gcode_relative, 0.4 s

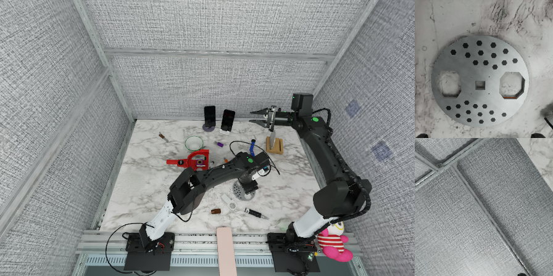R 412 -121 375, 30 92 -23, -57 -2 -82, 29. L 235 -121 91, 8 -19 -98, -91 -42 1, 73. Camera -100 82 882, 62 -2 -79, 0 -100 2

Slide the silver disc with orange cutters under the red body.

T2 G91 G1 X3.0 Y-4.9 Z-28.7 A0.0 B0.0 C0.0 S73.4
